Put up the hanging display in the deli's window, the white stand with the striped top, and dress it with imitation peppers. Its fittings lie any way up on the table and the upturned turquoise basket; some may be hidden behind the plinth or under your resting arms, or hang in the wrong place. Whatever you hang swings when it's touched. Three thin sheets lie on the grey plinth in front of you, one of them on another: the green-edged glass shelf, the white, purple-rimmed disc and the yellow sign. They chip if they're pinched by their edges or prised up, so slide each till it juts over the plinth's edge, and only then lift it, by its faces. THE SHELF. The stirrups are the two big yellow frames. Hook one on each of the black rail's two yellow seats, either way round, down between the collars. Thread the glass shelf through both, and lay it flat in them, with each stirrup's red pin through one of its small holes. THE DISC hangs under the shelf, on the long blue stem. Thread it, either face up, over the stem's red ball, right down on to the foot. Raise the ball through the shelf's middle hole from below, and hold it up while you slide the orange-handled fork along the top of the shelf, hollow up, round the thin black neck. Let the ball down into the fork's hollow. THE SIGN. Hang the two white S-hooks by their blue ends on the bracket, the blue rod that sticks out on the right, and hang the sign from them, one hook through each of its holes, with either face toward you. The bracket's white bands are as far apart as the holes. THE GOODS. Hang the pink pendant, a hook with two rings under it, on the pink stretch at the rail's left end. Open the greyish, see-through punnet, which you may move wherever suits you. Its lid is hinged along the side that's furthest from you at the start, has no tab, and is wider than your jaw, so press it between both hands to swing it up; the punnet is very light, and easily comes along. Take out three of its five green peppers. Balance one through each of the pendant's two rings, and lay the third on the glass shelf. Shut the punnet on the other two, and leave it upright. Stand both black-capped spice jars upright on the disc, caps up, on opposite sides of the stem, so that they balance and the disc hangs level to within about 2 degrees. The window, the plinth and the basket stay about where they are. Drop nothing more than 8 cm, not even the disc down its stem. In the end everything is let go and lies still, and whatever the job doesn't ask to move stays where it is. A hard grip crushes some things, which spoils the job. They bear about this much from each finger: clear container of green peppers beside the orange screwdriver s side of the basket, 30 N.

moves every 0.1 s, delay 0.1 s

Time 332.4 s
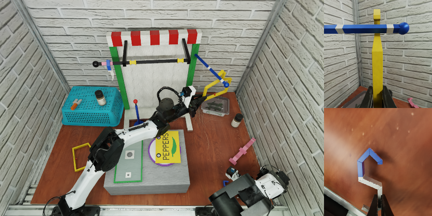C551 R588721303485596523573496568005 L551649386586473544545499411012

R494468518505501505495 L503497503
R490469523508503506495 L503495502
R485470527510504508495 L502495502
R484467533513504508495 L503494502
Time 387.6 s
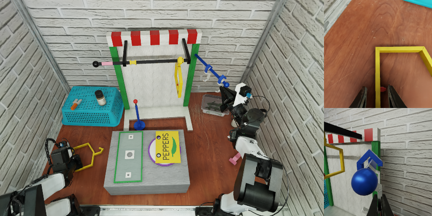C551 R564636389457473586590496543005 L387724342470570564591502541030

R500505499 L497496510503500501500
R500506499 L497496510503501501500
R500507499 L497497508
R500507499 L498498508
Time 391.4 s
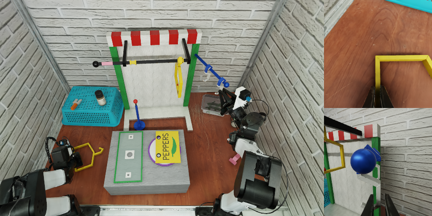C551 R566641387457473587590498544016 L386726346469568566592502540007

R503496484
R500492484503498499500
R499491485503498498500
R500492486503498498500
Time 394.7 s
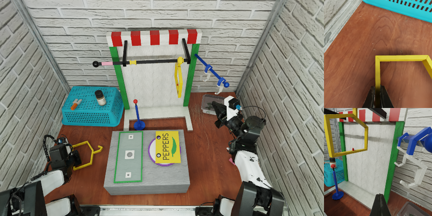C551 R553648374444494583583486555000 L386720346469568567592502540007

R467521489489493481500 L512470507502500490494
R470521489489494482500 L519467511503500486494
R475519490490495484500 L523469510503501483494
R476517489490495483500 L529471510503502480494
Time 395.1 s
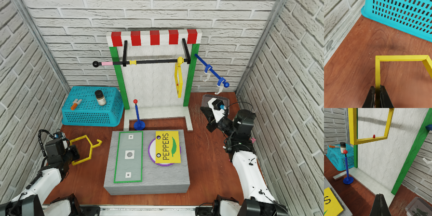C551 R541653370438513577574479563000 L388710350473566570591494540007

R475516488491495482500 L532472509503502478494
R477512488492495484500 L531475509502502480494
R478512486492495484500 L534473510503502480494
R480512486492495483500 L535472510504502479494
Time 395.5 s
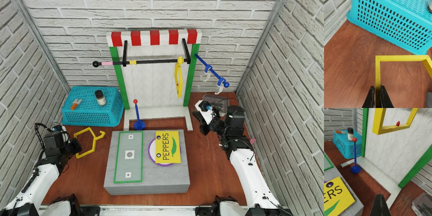C551 R533658366437532570566475571000 L397700355488567574589475537007

R481510487493494484500 L534473509504502480494
R481510486493494484500 L535471509505502480494
R482512486492494484500 L537469510505502480494
R482513487491494484500 L537469510505503480494
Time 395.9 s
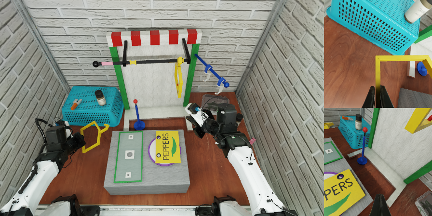C551 R526660361438546563557472577000 L407693358501565576585459534007

R483513487491494484500 L538467510506503480494
R483513487491494484500 L538467510506502480494
R483513487491494484500 L538468509505503480494
R483512486491494484500 L538465510506503480494
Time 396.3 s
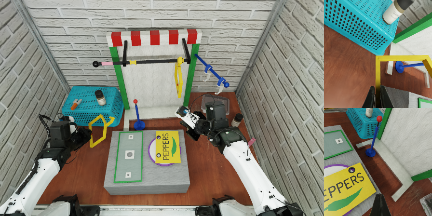C551 R520663357441559555549472583000 L417687361513561578578445529007

R484512486491494484500 L538463512506503480494
R485511485492494485500 L537464512506503480494
R485511485492494484500 L538463513506503480494
R485512484491493484500 L538462513507503480494
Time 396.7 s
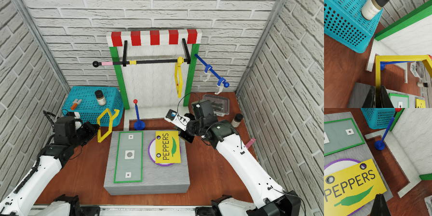C551 R514666352447571545539473588000 L428679364526555580568432525007

R485511485492494484500 L538461512507503480494
R486512485491494484500 L538459512507503480494
R486512483491494484500 L537457512507503479494
R486511484491494485500 L536457512508503480494
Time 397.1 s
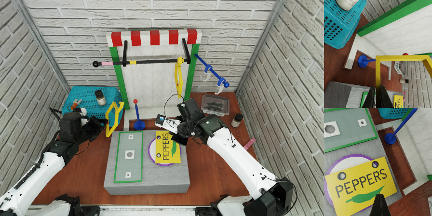C551 R508670347457583534527476593000 L441670367538546580555419520007

R486512483491494485500 L537456512508503479494
R486512482491494484500 L537455512508504479494
R486512482491495485500 L536455512508504479494
R487513481490495484500 L535452513508504479494
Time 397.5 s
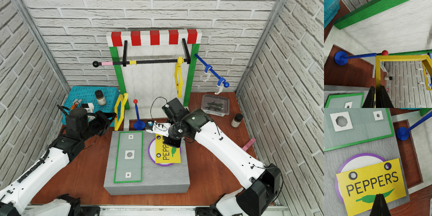C551 R503673342467591524516480597000 L452662370548536580541410516007

R488514480490495484500 L536451513508504479494
R488514481490495484500 L536451513508504479494
R488517480490495484500 L534451515508504479494
R489517480491496484500 L530454516507503480494
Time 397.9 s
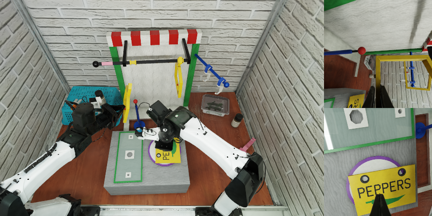C551 R498676337478596516508486599000 L462654373555526579527405512007

R491517481492496486500 L526456516507503482494
R494513484493497488500 L521461512507502484494
R495513487494498489500 L516466510506502487494
R495512489495498491500 L513470509506502489494
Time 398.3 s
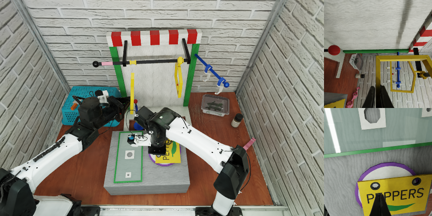C551 R495680333489599509502491600000 L470646379560515579514401509007

R495513489495498491500 L510472510505501491494
R496512489495498492500 L510475508505502492494
R496510491496498493500 L509477506505502493494
R497510491496498494500 L509478505505502493494
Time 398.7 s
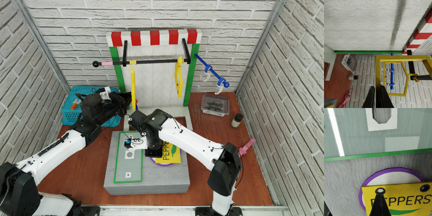C551 R493683331495600505499495600000 L472642382560510579507401507007

R497510491496498494500 L510479504504502494494
R496510492496498494500 L510479504504502494494
R496508493496498495500 L509480502504502495494
R498506494497499496500 L506483501504502496494
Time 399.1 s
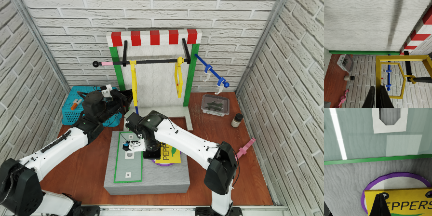C551 R492685330498600503498497600000 L474640384561508579504400507007

R500504494498499496500 L505485500504502496494
R500503494498499497500 L504486499504502497494
R500503494498499497500 L504486499504502497494
R500503495498500497500 L504487499504502497494
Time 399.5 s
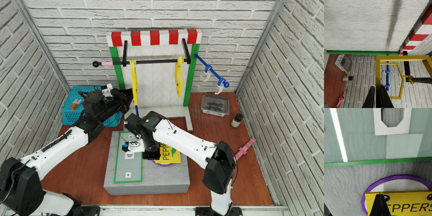C551 R492686329499600503497497600000 L474639384561507579503400506007

R500502496498500497500 L504488499503501497494
R500502498 L503491499502501498494
R501501499 L502496499
hold
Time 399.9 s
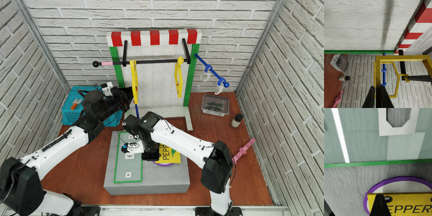C551 R491686328502600501497499600000 L475636384562503578500400503007

hold
L500502500
L500502500
L500502500
L500502500
L500502500
L500502500
L500502500
L500502500
R500502500 L499502505500500501494
R500505499 L498501511
R500508499 L498500515
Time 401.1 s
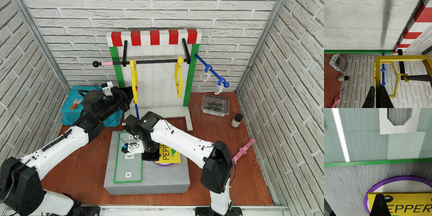C551 R492686328502600501497499600000 L475636385563503578500400503007

R501510498 L497498516
R501510498 L495497516
R500508499 L493497515
R500505499 L493499513
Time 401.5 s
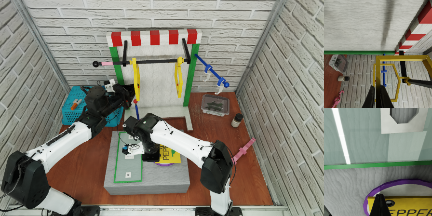C551 R492689328503600500497500600000 L477636389564503577500400503007

R500505499 L494503508
R501506499 L495504505
R500506499 L495503503
R500506499 L495502503
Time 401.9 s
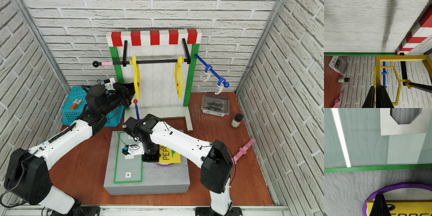C551 R492690328503600500497500600000 L476637391564503577501400504007

R500506499 L495502502
R501506498 L495502503
R501505498 L495502503
R501505498 L495502502
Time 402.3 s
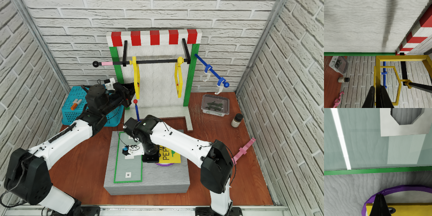C551 R492691328502600501497499600000 L476637391564503577501400504007

R501505498 L495502502
R501505498 L496502501
R501505498 L498503500
R501505498 L499504500
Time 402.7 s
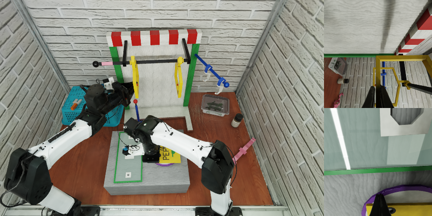C551 R492691328501600502497498600000 L475636391563502578500400503007

R501504498 L500504499
R501504498 L500502500
R501504498
R501504498
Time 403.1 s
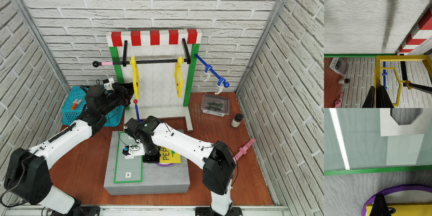C551 R492691328501600502497498600000 L475637391563503577501400503007

R501504498
R501504498
R501504498
R503502498 L499500500
R505501498 L498500501
R507500497498498498500 L497500502
R509500497498496498500 L497500502
R511500496498495498500 L498500501
R513500495498493498500
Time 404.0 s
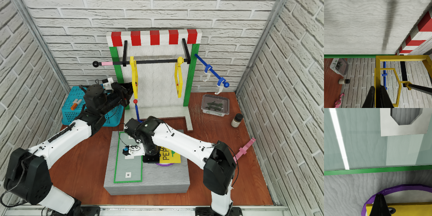C551 R492691328500600503496497600000 L474637392563503578501400503007

R514500493498493497500 L500502501
R516500492497492496500 L500504501
R518500491497492496500 L501506501
R520500492497491495500 L501508502
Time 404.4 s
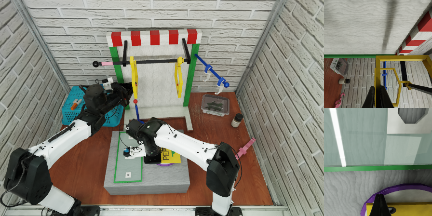C551 R492691328498600504491496600000 L474637392563503577501400503007

R521500491496491495500 L501509502
R521500491496490495500 L501509502
R522500491497490495500 L500506501
R523500491497490495500 L500503501
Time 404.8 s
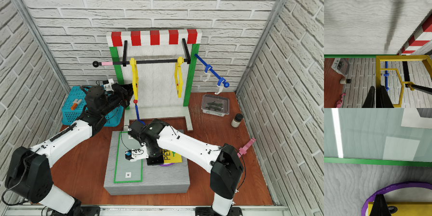C551 R494691326498600504484495599000 L474640392563503577501400503007

R524500492497490495500
R524500493497490495500
R524500494497490495500
R524500495497490494500 L500502501
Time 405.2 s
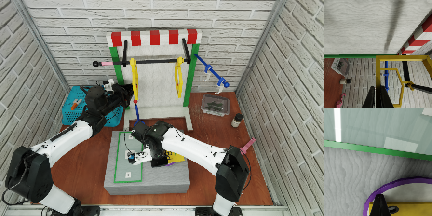C551 R498691325497600504475495597000 L474640392563503577501400503007

R525500495497490494500 L500502501
R525500495497489494500
R527500495497489494500
R527500495497488494500
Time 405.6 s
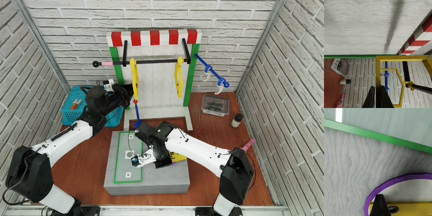C551 R501691325497600504467495594000 L474640392563503577501400503007

R528500495497488495500
R528500496497488494500
R529500497498487494500
R528500497498487494500
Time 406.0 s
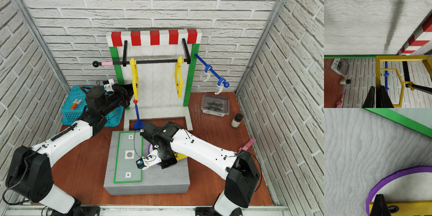C551 R505691324496600504458495590000 L474640392563503577501400503007

R528500498498487494500
R527500499498488494500
R525500499498489494500
R524500499498490494500
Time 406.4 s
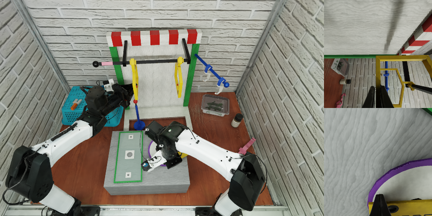C551 R509691325496600503447495585000 L474640392563503577501400503007

R524500499498490494500
R524500499499490494500
R522500499499492494500
R519500498498495494500
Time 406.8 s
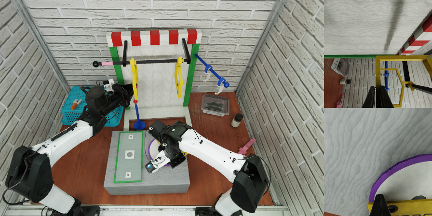C551 R511691325496600504441495581000 L474640392563503577501400503007

R516500498498497494500
R515500498498498495500
R515500498498499495500
R515500498498499495500
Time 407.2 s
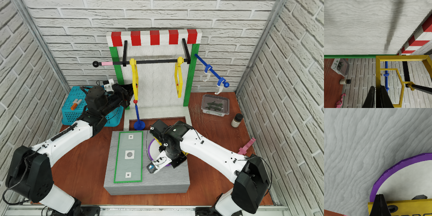C551 R512691326496600503439495579000 L474640392563503577501400503007

R514500497498499495500
R512500497498499495500
R511500497498500495500
R508500497499500496500
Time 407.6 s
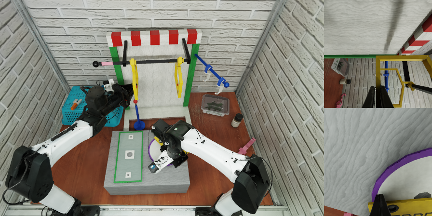C551 R514691326498600503439496579000 L474640392563503577501400503007

R506500497499500497500
R506500497499500497500
R505500497
R504500497
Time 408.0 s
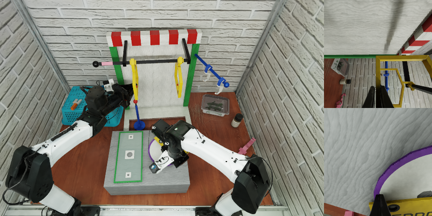C551 R515691326500600503439497579000 L474640392563503577501400503007

R501500498
hold
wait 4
L500501500500499501517
L500501500500499501517
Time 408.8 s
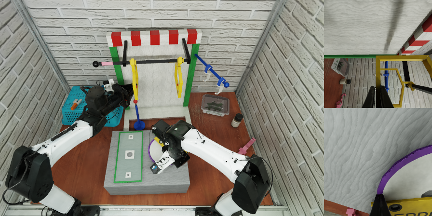C551 R517691325502600503438499579000 L474640392563503577501400503009

L497501496500499501514
L494501492
L491500488
L488494485
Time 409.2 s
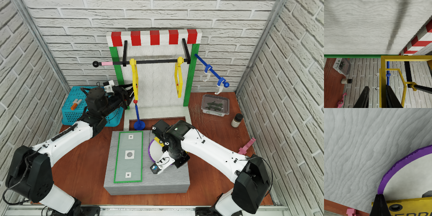C551 R517691325502600503438499579000 L474642392563504578501400504023

L488494483
L490495484
L492496485
L494497486
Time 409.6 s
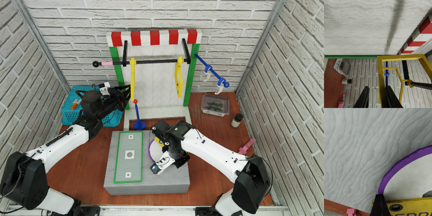C551 R517691325502600502438499579000 L469641389561503579501400503023

R498500501 L494498487
L495499487
L494499487
L496495488
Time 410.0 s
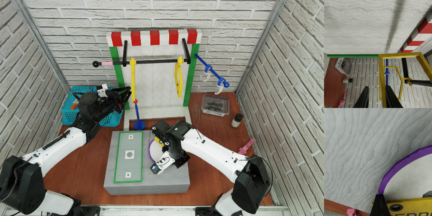C551 R517691325502600502438499579000 L467644387561505579502400505023

L498487489503502499500
L500484490504502499500
L500484491504502499500
L500485491504502499500
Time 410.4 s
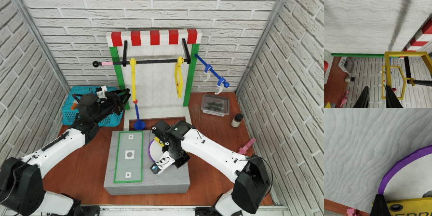C551 R517691325502600502438499579000 L467644386561506579502400506023

L500485491504502499500
L500487493503501499500
L500492496
L501497499
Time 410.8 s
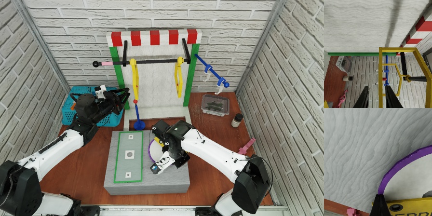C551 R517691325502600502438499579000 L467641384562503578501400503023

hold
hold
hold
hold
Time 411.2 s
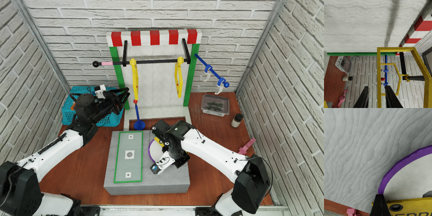C551 R517691325502600502438499579000 L467640384562503578501400503023

hold
hold
hold
hold
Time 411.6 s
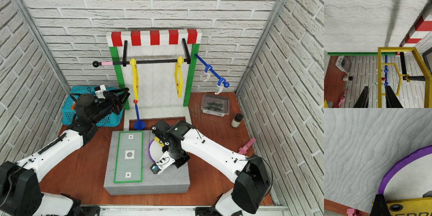C551 R517691325502600502438499579000 L467641384562503578501400503023

R503500502500498501500
R507500503500495501500
R511500505500493501500
R516501507502492500500
R519501508503491499500
R522501509503491497500
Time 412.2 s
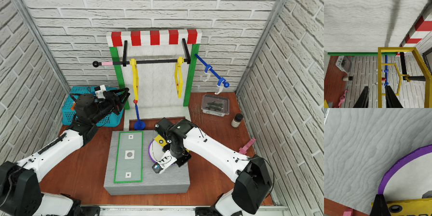C551 R518691326497600500434498575000 L467641384562503578501400503023

R523501509503491496500
R524501509503491495500
R525501510503491495500
R525501510503491494500
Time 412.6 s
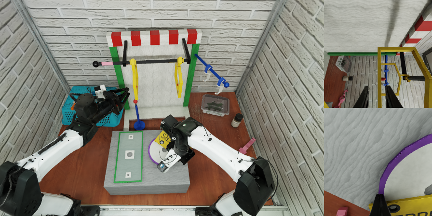C551 R521691328495600500430497571000 L467640384562503578501400503023

R524501510503491494500
R522501509504492494500
R520500508503492495500
R515498508503492497500
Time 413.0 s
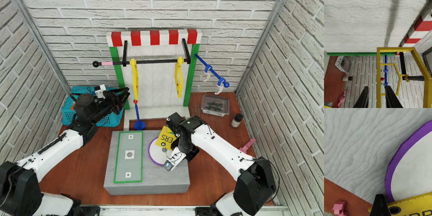C551 R526692331498600500425498567000 L467640384562503578501400503023

R514497508503493497500
R513497508503493497500
R511497506503494497500
R509497504503496498500
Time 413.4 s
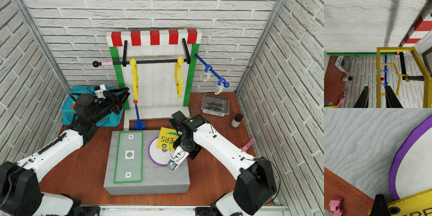C551 R528692333498600501422498562000 L467640384562503578501400503023

R507497503502497498500
R507497502502498498500
R506497502502499498500
R506497502502499497500
